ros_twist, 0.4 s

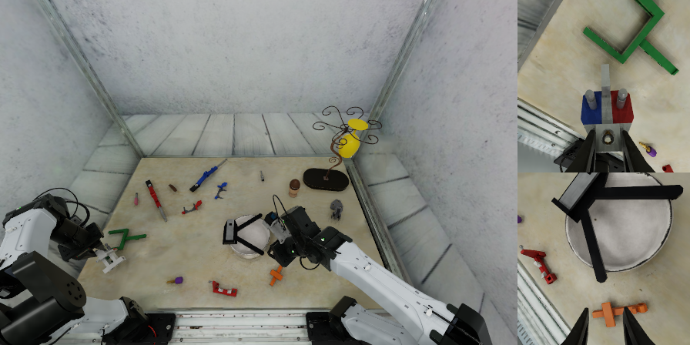R 190 -107 130, 22 49 -84, 66 -71 -24, 32. L 193 463 127, 3 -2 -100, 72 -69 4, 21. Camera -55 -55 792, 66 -1 -75, -1 -100 0

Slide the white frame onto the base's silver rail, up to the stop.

right_twist: {linear: {x: -0.001, y: 0.069, z: -0.049}, angular: {x: 0.06, y: -0.47, z: 0.42}}
right_gripper: {position: 0.032}
left_twist: {linear: {x: 0.202, y: -0.123, z: 0.022}, angular: {x: -0.26, y: -0.51, z: -1.15}}
left_gripper: {position: 0.000}
